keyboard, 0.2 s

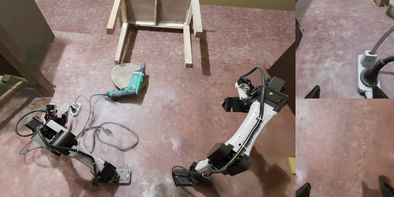R 416 630 373, 0 88 47, 100 -1 1, 92. L -544 867 463, 8 37 93, 100 2 -9, 68. Camera 943, 0 84 55, 100 -1 0

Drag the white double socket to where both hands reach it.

L> d1 f7 x1
